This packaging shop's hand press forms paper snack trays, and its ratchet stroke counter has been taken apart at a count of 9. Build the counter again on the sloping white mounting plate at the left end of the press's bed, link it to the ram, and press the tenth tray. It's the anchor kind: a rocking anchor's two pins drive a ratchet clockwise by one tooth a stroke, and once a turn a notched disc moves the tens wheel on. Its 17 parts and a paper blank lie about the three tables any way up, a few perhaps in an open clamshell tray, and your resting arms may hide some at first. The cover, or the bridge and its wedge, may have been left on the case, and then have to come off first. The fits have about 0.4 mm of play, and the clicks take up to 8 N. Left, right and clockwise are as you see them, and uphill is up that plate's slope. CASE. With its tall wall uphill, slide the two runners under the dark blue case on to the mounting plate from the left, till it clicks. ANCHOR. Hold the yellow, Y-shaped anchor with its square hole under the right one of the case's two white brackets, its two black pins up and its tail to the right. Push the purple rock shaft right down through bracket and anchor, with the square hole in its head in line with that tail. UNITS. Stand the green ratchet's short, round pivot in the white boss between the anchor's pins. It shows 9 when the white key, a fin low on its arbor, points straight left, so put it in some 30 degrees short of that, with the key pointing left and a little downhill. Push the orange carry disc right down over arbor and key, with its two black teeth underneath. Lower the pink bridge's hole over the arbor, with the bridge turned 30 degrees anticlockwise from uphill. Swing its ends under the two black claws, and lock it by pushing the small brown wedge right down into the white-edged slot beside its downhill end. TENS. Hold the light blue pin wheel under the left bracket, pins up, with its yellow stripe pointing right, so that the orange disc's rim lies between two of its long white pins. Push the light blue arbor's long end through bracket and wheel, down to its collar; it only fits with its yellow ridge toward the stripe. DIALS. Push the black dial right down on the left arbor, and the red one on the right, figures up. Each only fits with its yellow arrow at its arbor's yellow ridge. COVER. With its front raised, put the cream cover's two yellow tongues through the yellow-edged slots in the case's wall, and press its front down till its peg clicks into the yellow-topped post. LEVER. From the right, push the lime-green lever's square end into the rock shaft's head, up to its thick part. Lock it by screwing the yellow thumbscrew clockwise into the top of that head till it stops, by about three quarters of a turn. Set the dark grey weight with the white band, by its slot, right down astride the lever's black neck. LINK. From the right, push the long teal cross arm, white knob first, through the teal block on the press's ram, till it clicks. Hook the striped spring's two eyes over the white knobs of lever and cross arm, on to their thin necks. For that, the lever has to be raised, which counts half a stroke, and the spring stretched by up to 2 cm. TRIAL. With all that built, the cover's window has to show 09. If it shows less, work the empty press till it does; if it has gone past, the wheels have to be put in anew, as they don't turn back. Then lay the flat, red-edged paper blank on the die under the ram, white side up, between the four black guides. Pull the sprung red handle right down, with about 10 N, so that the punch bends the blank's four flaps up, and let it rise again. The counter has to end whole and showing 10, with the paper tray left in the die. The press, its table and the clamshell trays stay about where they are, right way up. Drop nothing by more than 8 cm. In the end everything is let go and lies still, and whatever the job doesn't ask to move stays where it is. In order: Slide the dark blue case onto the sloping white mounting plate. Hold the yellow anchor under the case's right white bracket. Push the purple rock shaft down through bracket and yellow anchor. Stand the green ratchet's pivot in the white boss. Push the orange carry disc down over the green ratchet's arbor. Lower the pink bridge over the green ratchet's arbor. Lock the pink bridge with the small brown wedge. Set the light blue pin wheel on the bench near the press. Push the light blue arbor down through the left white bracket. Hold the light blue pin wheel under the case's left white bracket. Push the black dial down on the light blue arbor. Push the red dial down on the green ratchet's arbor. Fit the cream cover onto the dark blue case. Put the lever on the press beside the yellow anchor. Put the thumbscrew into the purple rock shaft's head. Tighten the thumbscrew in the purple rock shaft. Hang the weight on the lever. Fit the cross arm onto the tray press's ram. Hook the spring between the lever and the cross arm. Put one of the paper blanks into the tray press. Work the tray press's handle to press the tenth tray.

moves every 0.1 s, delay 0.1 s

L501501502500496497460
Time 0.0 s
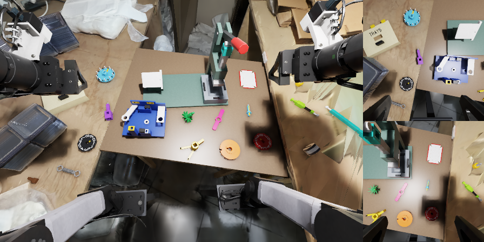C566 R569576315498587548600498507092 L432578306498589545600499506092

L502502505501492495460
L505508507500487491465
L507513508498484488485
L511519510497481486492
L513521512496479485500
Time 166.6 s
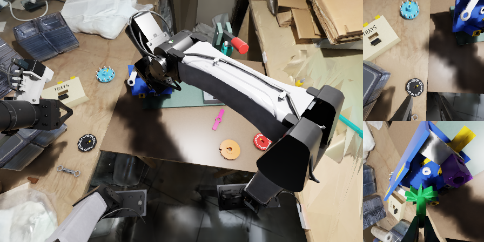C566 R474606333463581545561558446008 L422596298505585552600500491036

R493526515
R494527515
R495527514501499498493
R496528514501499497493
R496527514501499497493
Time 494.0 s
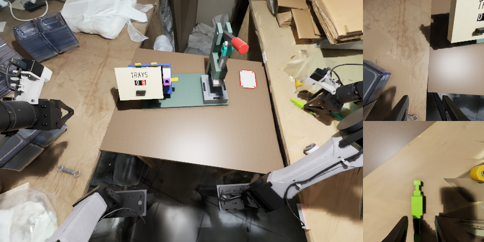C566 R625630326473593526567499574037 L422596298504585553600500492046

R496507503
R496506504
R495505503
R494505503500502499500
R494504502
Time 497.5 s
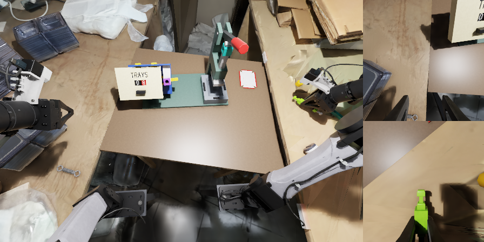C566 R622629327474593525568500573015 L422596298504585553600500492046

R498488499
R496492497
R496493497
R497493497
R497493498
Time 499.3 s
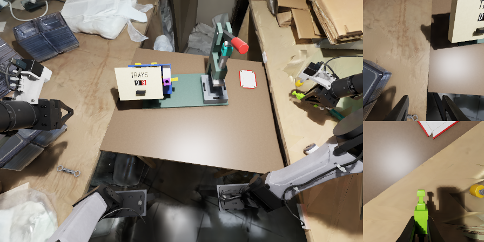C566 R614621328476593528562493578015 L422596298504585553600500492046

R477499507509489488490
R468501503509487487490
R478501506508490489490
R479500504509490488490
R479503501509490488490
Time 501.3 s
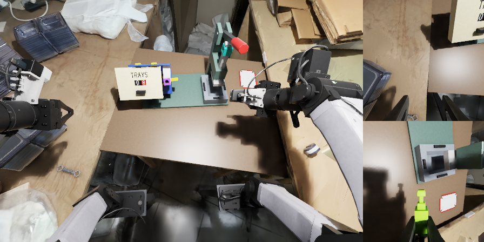C566 R556613319476583550506450586015 L422596298504585553600500492046

R472487515513496498490
R476488514512497498490
R475486513513497499490
R473485512513497500490
R478487512512498500490
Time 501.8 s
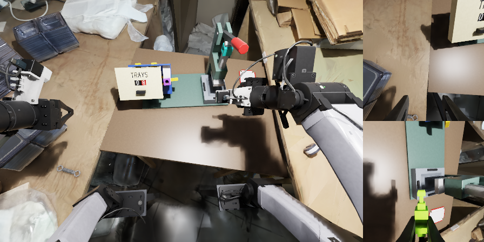C566 R543607319469578554496442582015 L422596298504585553600500492046

R476485511513498502490
R473483510514498502490
R479486511512499502490
R479487515512499502490
R479488520513500503490
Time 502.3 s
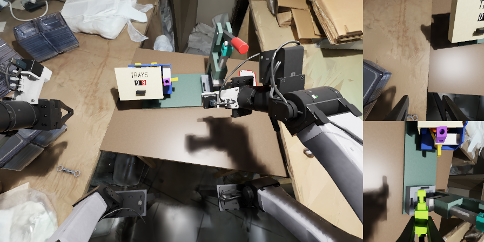C566 R531602317461572557490435575015 L422596298504585553600500492046

R475490527513500503490
R475494534512501503490
R480503542509504502490
R482507547508505501490
R482506548508505501490
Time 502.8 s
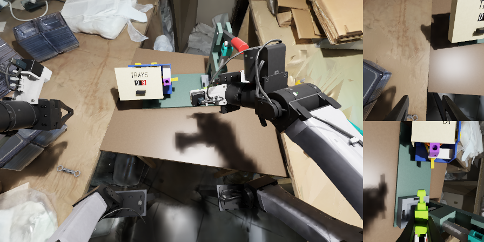C566 R523603321457569558487432572015 L422596298504585553600500492046

R482502548510505502490
R481497547511505502490
R482496545512505503490
R482497543511504503490
R483499541510504503490
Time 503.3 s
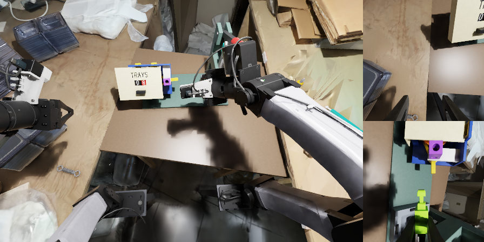C566 R516610331458571556486434574015 L422596298504585553600500492046

R483500539510504502490
R483500537510505502490
R484500535510505502490
R485501534510505502490
R487500533510505502490
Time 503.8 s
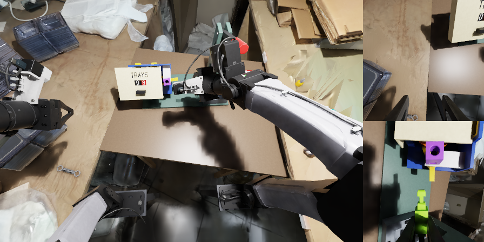C566 R511615337458571556486434574015 L422596298504585553600500492046

R487500531509505502490
R490496528509505503490
R489495526509504503490
R489496524509504502490
R490496523508504502490
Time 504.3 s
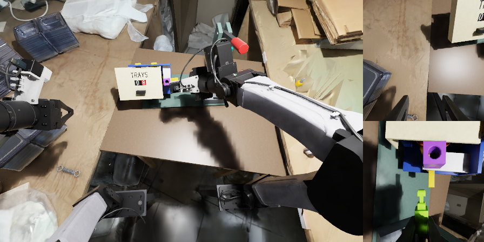C566 R509618340458571556486434574015 L422596298504585553600500492046

R489496521508504502490
R489494520508505502490
R488494519508504502490
R488494519508504502490
R490495518507504502490
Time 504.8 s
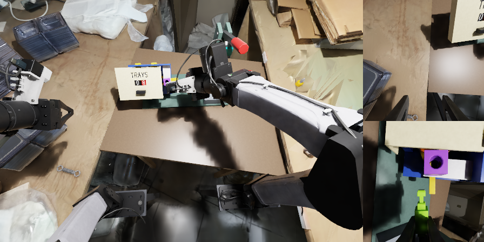C566 R506619340458571556485434574015 L422596298504585553600500492046

R491495518507503502490
R492495518507503502490
R493495518507504502490
R494496518507504502490
R494495518507504502490
R494496518507504501490
R494496518507504501490
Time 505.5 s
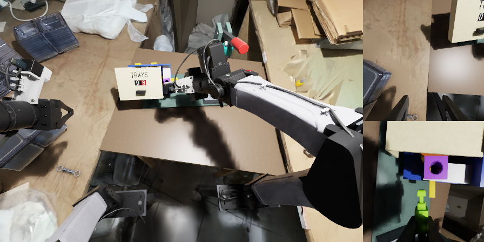C566 R505619340458571556485434574015 L422596298504585553600500492046

R495494517507503502490
R497491514507502502490
R497489512506502503490
R498491508505501502490
R498495505503500501490
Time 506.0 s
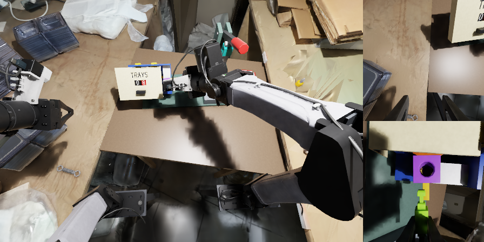C566 R504619344459569560488431571015 L422596298504585553600500492046

R499499502
hold
R500502499
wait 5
R500501498
R499501497
R499501497
R498501496
R497501495
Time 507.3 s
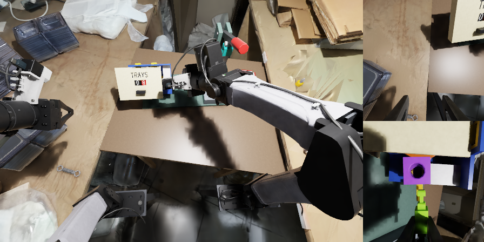C566 R503618345458567561489429570015 L422596298504585553600500492046

R497501495500499500490
R498501495
R499501496500499500490
R499501496
R500501496
R500501497
R500501497
R500501497
R500501496
R500501497
R500501497
R500501497
R500501497
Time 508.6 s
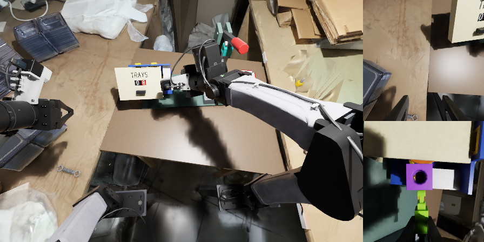C566 R502618344458567561488429569015 L422596298504585553600500492046

R500500497
hold
R500497500
R500496500
R500496500
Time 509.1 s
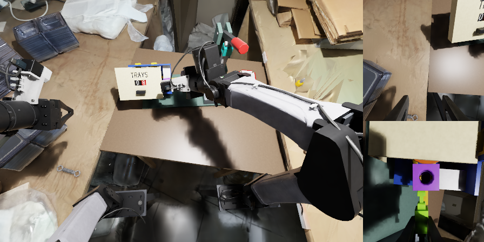C566 R502619343458568560487430570015 L422596298504585553600500492046

R500496500
R500497500
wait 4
R499500501
R499499501
R497499501
R496499501
R495499502
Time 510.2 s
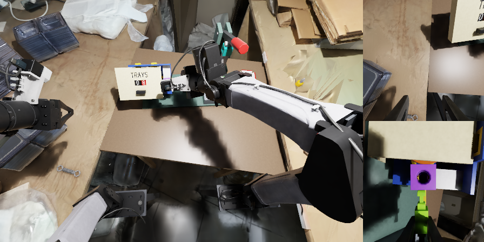C566 R502618343457567561487429569015 L422596298504585553600500492046

R495499502500499500490
R495499503
R494499503
R493499503
R492499503
R493499504
R493499504
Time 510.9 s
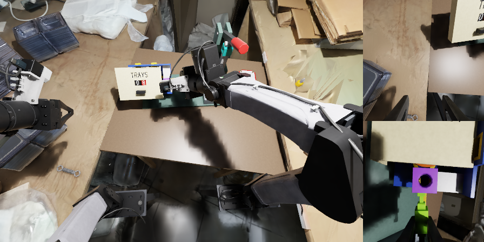C566 R501618343457567560487429569015 L422596298504585553600500492045

R493499503
R493499504
R493499504
R493499504
R494500503
R498503501
R500504501
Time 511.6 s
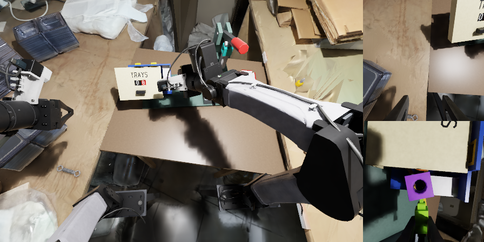C566 R499617343457566561486428568015 L422596298504585553600500492045

R500503500
R500502500
hold
hold
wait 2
R501503499498501500490
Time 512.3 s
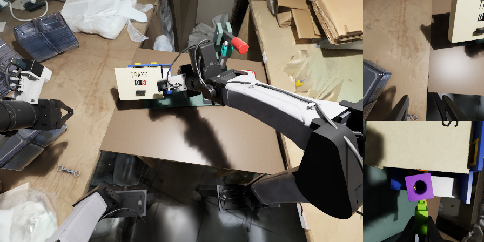C566 R499618344457567561486429569015 L422596298504585553600500492045

R501504499498502499490
R499504498498503499490
R497505498498503498490
R495505498499503498490
R493505498499503497490
